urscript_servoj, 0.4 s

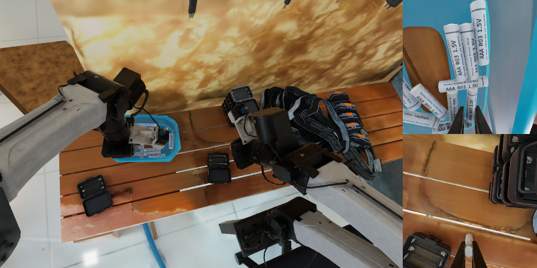R joints 8 56 23 -26 0 -1, 232 -279 44, 50 7 -86, 15 -99 0, 10. L joints -42 133 106 -68 7 65, 303 8 16, -14 -4 -99, -95 29 12, 14. Camera 89 -30 615, 32 -26 -91, -32 -93 16
servoj([0.1318, 0.9835, 0.3953, -0.4535, -0.0025, -0.0228]) # right
rq_move(229) # right
servoj([-0.7318, 2.3237, 1.8568, -1.1841, 0.1236, 1.1268]) # left
rq_move(217) # left

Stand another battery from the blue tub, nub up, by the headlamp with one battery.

servoj([0.1309, 0.9773, 0.4011, -0.4579, -0.0028, -0.0295]) # right
rq_move(188) # right
servoj([-0.7360, 2.3140, 1.8520, -1.1849, 0.1288, 1.1258]) # left
rq_move(242) # left
